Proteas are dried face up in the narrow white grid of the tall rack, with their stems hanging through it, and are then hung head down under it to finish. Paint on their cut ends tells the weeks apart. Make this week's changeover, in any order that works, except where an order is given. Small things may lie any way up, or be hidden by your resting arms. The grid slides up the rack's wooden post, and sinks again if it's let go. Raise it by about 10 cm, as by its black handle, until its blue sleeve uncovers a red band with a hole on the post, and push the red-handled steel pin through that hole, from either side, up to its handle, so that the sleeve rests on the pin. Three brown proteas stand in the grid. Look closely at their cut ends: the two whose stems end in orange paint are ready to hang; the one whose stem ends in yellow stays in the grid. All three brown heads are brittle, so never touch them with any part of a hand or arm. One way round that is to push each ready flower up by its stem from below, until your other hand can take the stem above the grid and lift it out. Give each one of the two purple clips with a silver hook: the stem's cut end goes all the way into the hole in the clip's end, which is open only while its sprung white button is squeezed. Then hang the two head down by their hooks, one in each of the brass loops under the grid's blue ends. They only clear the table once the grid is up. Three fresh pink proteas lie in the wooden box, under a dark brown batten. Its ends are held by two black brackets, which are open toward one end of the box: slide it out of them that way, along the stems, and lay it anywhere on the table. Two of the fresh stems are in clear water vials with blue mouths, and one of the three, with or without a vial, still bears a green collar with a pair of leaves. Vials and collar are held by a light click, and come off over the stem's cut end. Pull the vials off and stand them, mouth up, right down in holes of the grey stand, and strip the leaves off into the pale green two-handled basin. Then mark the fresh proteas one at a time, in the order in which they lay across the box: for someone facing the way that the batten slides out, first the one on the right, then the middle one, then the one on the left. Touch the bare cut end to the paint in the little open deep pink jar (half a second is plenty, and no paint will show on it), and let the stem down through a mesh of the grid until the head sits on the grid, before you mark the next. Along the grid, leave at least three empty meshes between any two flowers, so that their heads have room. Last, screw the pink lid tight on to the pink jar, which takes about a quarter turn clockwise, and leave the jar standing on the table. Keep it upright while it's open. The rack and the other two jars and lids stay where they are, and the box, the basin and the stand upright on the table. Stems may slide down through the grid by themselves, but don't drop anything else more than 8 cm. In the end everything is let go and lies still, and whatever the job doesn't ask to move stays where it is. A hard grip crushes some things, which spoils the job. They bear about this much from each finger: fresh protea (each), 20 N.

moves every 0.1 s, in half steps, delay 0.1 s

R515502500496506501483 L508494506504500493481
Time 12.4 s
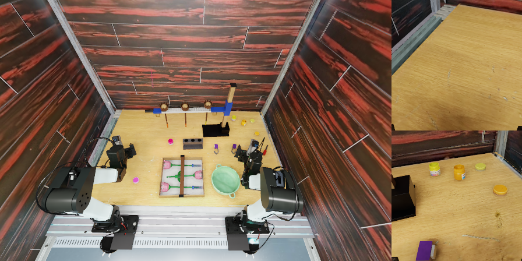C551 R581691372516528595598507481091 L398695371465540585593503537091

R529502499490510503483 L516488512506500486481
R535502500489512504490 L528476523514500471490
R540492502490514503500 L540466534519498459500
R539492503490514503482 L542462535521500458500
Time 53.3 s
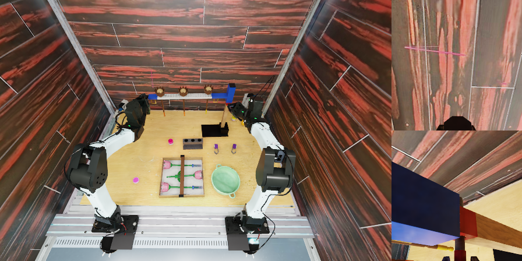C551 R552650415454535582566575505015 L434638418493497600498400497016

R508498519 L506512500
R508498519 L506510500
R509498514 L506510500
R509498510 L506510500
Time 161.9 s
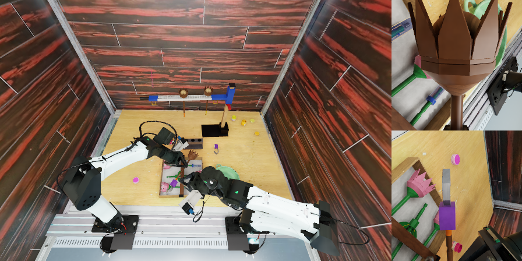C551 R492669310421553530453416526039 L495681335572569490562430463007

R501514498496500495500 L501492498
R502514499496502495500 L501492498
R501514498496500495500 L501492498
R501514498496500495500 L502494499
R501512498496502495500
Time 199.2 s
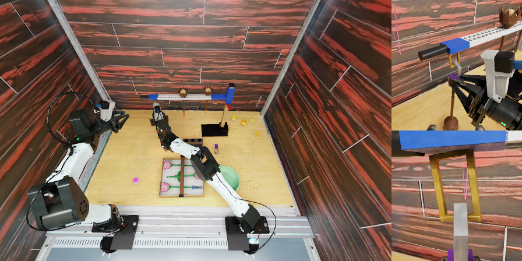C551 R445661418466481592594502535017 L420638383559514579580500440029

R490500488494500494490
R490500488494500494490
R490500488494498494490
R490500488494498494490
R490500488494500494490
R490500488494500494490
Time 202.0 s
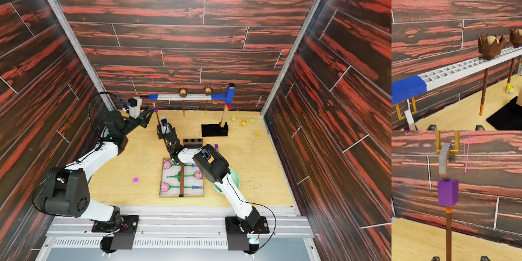C551 R457671403459487590591498541030 L451637393556499583583501444029

R542456500512484511500 L528466523514490491500
R542458500512484511500 L527460525516488491500
R538456501510486512500 L535458527518488490500
R540456502512486511500 L537462524515488489500
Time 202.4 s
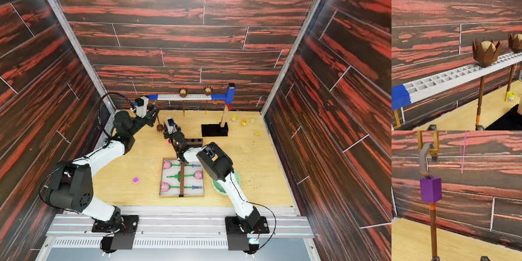C551 R463672404454485588589499546030 L457636395555494584584501445029

R544456499511484509500 L529468520514490490500
R541458498511484509500 L528466523514488490500
R537458499511486509500 L533462526514488490500
R537458499511486509500 L536464522514490490500
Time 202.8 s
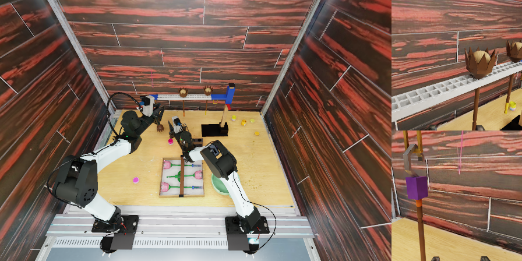C551 R469672406449483584586500552030 L464635398553490584585501447029

R541462498511484509500 L531468520514490490500
R543464497509486510500 L529470520514490490500
R540462500509486510500 L534470523514488490500
R539460498511486509500 L546466526515490489500
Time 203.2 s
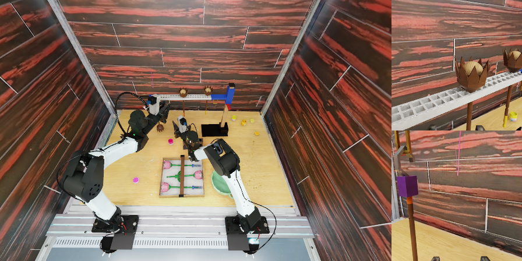C551 R475673407445481581583500556030 L471633401551485585586501449029

R543462497511484509500 L552466526515488489500
R543464497511484507500 L541468523514488490500
R539466497511486507500 L529472518512488490500
R539464497511486507500 L508474512510490493500
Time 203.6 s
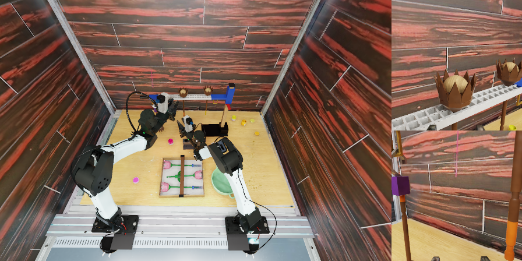C551 R482673408440478577579501561030 L479632404549480585587500450029

R540468494511484507500 L499476509509492495500
R541474496508484506500 L495480506507494496500
R539476498508486506500 L497482505507494496500
R535480498507486504500 L497482505506494498500
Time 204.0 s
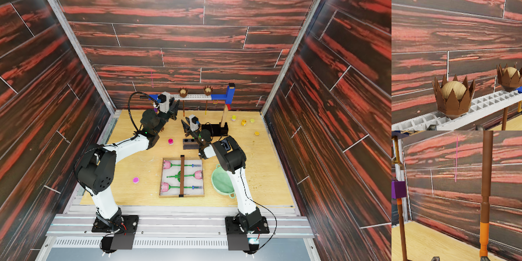C551 R488672409436475573575501566030 L480631404548479585587499451029

R530486495507486504500 L497484505506494498500
R528492496505488503500 L499486504506496498500
R526498496502490501500 L499486504506496498500
R522504497501492502500 L499484504506496498500
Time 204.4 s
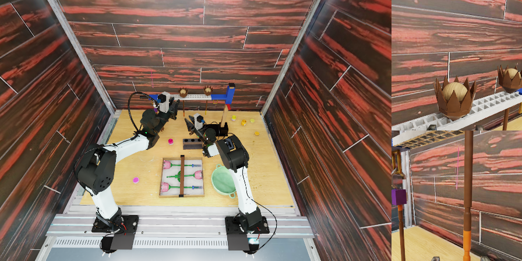C551 R492669409433471568571499570030 L479631404547478585588499452029

R516508497498494501500 L499486504506496498500
R516510499498494501500 L500486506506496498500
R519514500498494501500 L499486504506496498500
R521516502 L500486506504496499500
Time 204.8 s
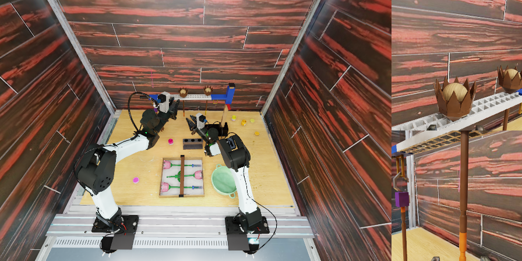C551 R494668409430470565568499573030 L479631404547478585588499452029

R518518503 L499486504504496499500
R511522503 L499486504504496499500
R507524502 L499488504504496499500
R507524502 L499488504504496499500
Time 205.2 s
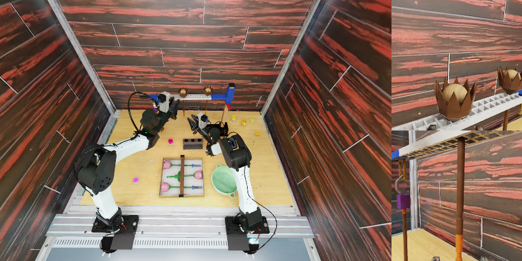C551 R495667409429468563567498574030 L479630404547478585588499452029

R507524502 L499488504504496499500
R507522502 L499488504504496499500
R507518502 L499488504504496499500
R507516504 L499490504
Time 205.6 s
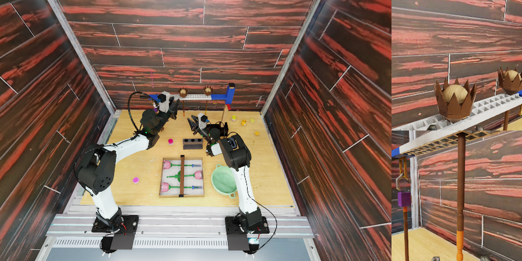C551 R495668409429469563567499574030 L479629404546477586588500452029

R506516505 L501496504
R505514503
R505512503
R503510503
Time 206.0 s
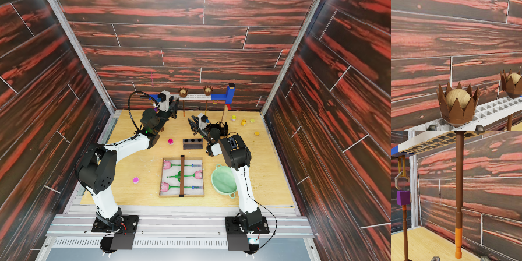C551 R496669409429469564567499574030 L479629405545477586588500453029

R503510503
R502510501
R503510503
R503510503
R503510503
R503510503
R503510503
R503510503
R502506501
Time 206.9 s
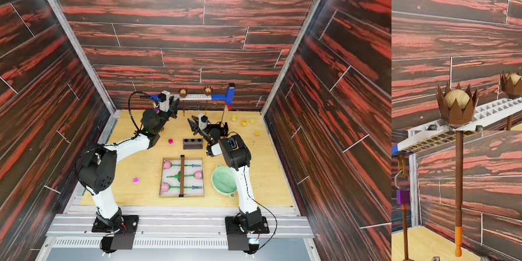C551 R496670409429470564567499574030 L479629405545476586588500453029

R502504501
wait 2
R490504507
R477508513500498500500
R462508526
R456502532
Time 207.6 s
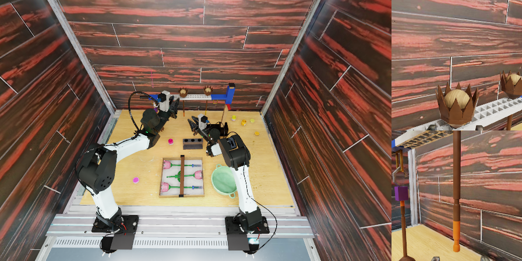C551 R495672411429470564567499574030 L479629405545476586588500453029

R455498531
R464496519
R472494519
R477492520
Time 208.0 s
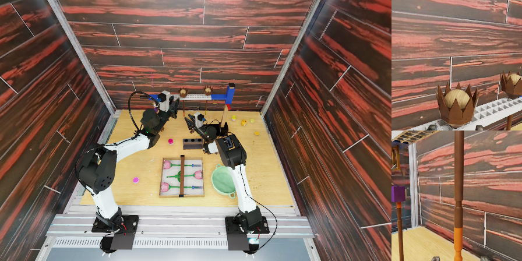C551 R490672414428470563566499575030 L479629405545476586588500453029

R477490520
R474490518
R477494513
R477494513
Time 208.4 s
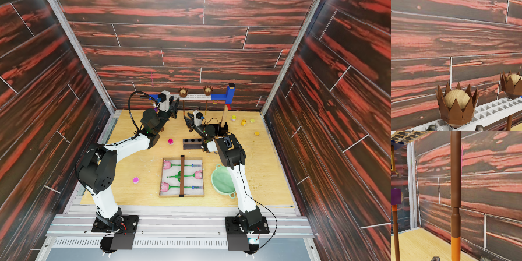C551 R488671417429469563566500575030 L479629405545476586588500453029

R477494515
R477492515
R480492510
R485494507
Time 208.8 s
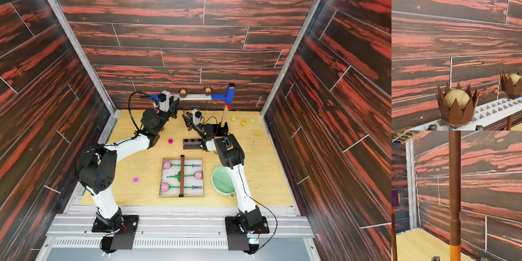C551 R487671418429470563566500575030 L479629405545476586588500453029

R487496504
R489494504
R489494504
R489492504
R489494504
R489492504
R489492504
R489492504
R489492504
R489492504
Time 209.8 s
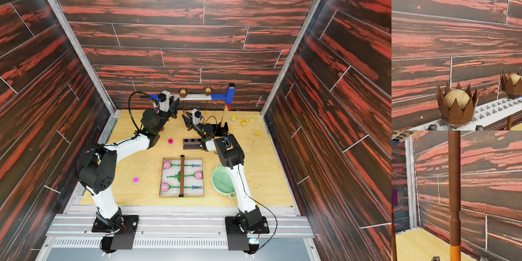C551 R487671418429470564566500575030 L479629405545476586588500453029

R490494503
R494496502
R498500501
hold
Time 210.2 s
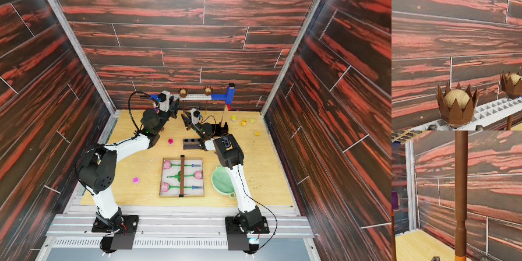C551 R485670418429470564567500574030 L479629405545476586588500453029

hold
hold
R500500500500500500477
R500500500500500500477
R500500500500500500489
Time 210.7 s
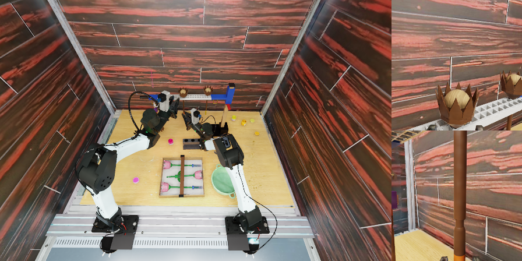C551 R485670419429470564567500574007 L479629405545476586588500453029

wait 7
R503472497
R507444496502500501500
R511428496
R516410497
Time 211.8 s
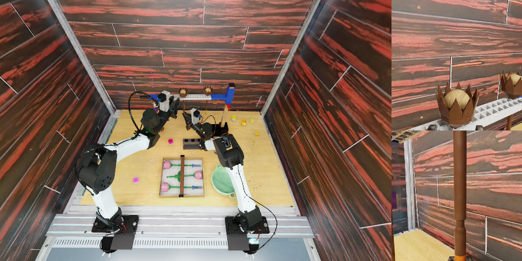C551 R485670419429471564567500574007 L479629405545476586588500453029

R515384495507500504500
R513366494510498505500
R514366491512500505500
R514370491510500505500
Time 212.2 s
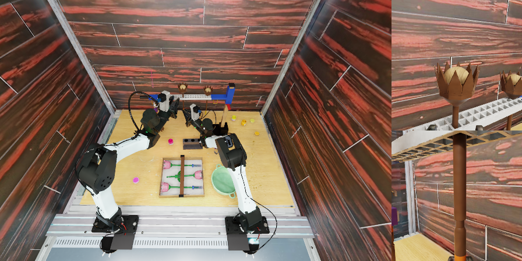C551 R485660419429471564567500574008 L479629405545476586588500453029

R516378491510500505500
R516384491510498505500
R514402490510500505500
R514416490510500505500
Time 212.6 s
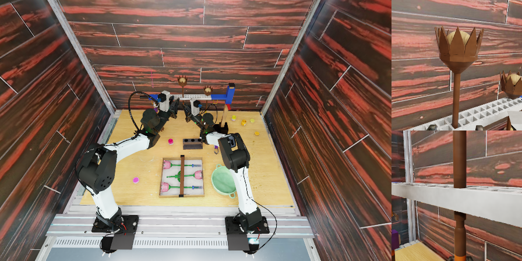C551 R485651419429471564567500574008 L479629405545476586588500453029

R514424490510500505500
R514428490510500505500
R512436490508500506500
R510446493507500504500
R510450493506500505500
R508456493505500503500
R508462493
R507468496
R507474496502500501500
R507474496
R507474496
R507474496
R507474496
R507476496
R505476496
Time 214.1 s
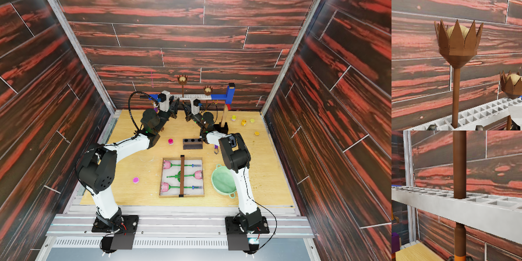C551 R485651419429472564567500574008 L479629405545476586588500453029

R505476496
R505476496
R505476496
R507476496
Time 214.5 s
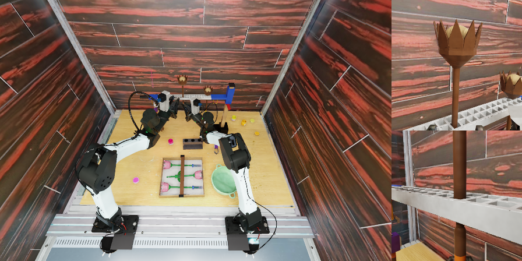C551 R485651419429472564567500574008 L479629405545476586588500453029

R505476496
R505478494
R505480494
R505482496
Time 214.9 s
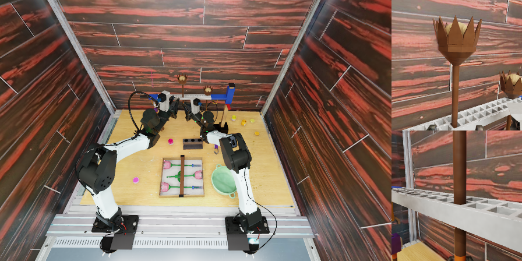C551 R485650419429473564567500574008 L479629405545476586588500453029

R505484496
R505482496
R505482496
R505482496
R505482496505500503500
R505482496505500503500
R505482496505500503500
R505482496
R505484496
R505486496
R503488495
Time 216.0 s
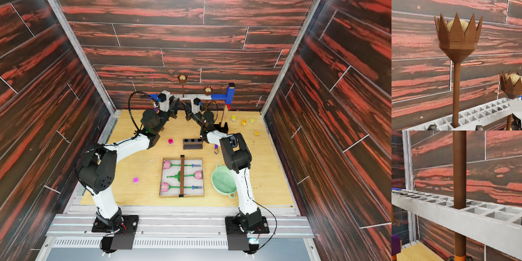C551 R486649419429472565567500574008 L479629405545476586588500453029

R501492496
R501494496
R501494496
R501494496 L506498513
R501494496 L515496527
R501494496 L522496544
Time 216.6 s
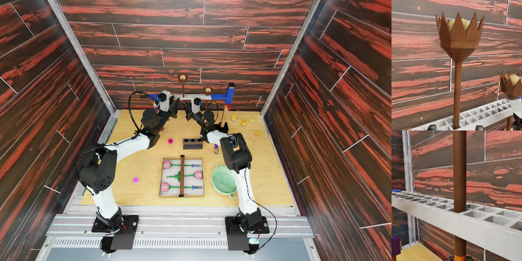C551 R486649419429472565567500574008 L480628406545475586588500453029

R501494496 L525502549
R501494496 L524508545
R501496498 L518510530
L514508525
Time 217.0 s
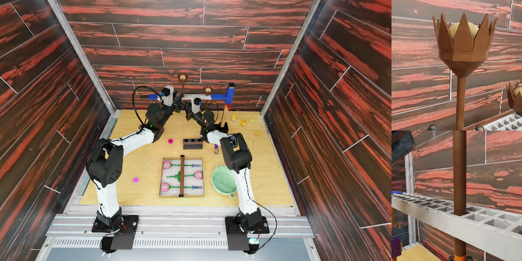C551 R486648419429471564567499574008 L484626414545474585588500453029

L513506521
L513504523
L513508521
L512512517
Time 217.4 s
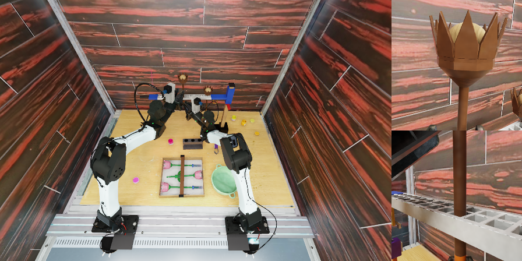C551 R486648419429471564567499574008 L485625417545474585588500453029

L511510515
L511510515
L511506515
L508508512
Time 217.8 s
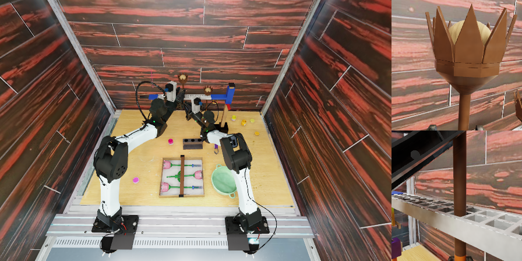C551 R486648419429471564567499574008 L486625419545474585588500453029

L506510506
L503512503
L503512503
L503510503
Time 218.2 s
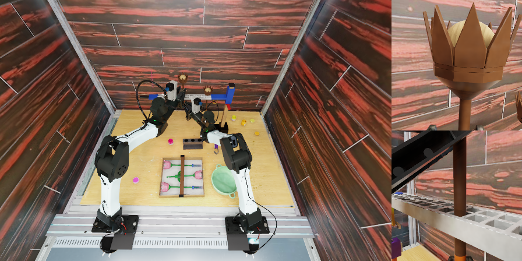C551 R486648419429471564567499574008 L487625420545475586588500453029

L503510503
L503510503
L503510503
L503510503
L502508501
L501506502
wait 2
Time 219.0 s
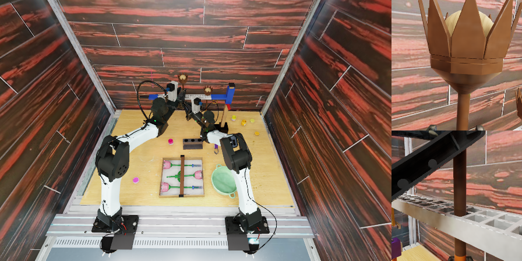C551 R486648419429471564567499574008 L487626420546476586588500453029

hold
L498500501500498500470
L498500501500498500470
L498500501500500500488
L494502502500498500494
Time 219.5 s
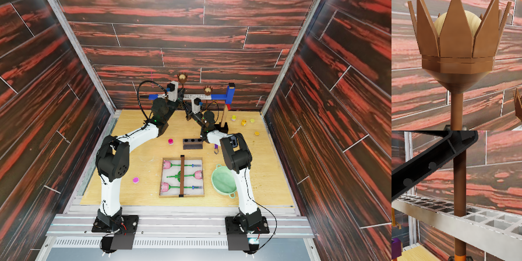C551 R486648418429471564567499574008 L488626420546476585588500453007

L495502504500498500493
L495502504500498500493
L494502502
L495502504
L494502502
L494502502
L494502502
L494502502
L494502502
L494502502
L494502502
L494502502
L496502501
hold
R498500501500500500522
R498500501500500500522
R498502501500500500514
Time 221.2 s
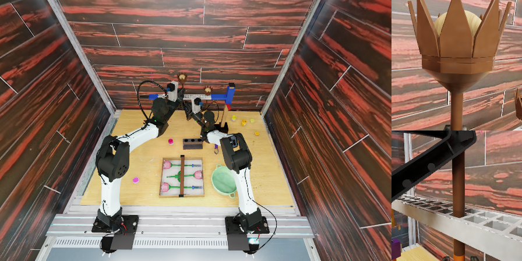C551 R486647419429470564567499574028 L487626420545476586589500453007

R496506501
R504510493
R510514486
R532526467498498499515
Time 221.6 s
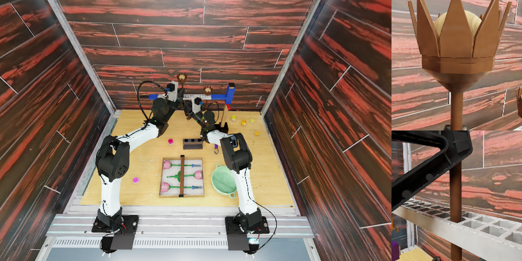C551 R487647418430469564568499573029 L487627420545476586589500454007

R550538451498498499515 L503496497
R553538448491502497508 L502486493
R544530451488502493500 L503476489
R528518460486502494500 L500458487
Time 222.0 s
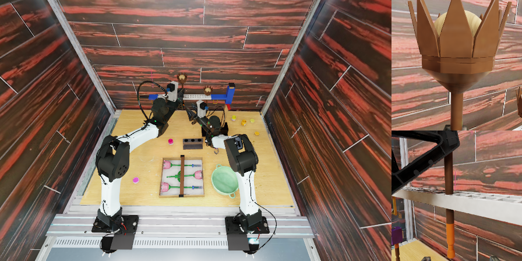C551 R496651411432473568570501571043 L487627420545477586589500454007

R518516469485504492500 L500440485
R524538470471512486500 L500416485
R535564464456518480500 L497390484507502496493
R551590453442526474500 L496376480509502495493
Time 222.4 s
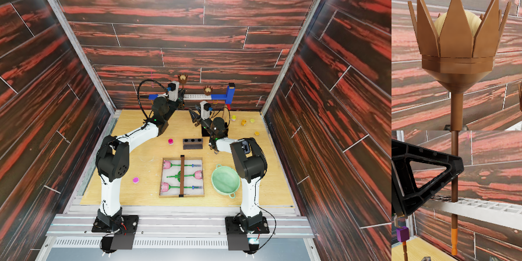C551 R501648405435480573574505567043 L488626421545481587589500454007

R561604446434532470500 L493374477511500495493
R568632444427536468500 L492376475509500495493
R572656442422538465500 L492372473511502495493
R573680438418538464500 L492380473509502495493
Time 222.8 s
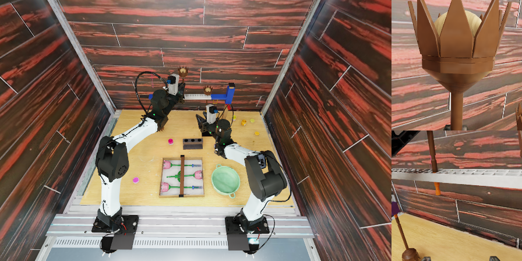C551 R513652395449505586586512550043 L488616422545480587589500454007

R574694434414538464500 L492394473509502495493
R578694426414538466500 L492420475507502496493
R580690419416540465500 L492438475505502496493
R579680415419538468500 L493444477505502496493
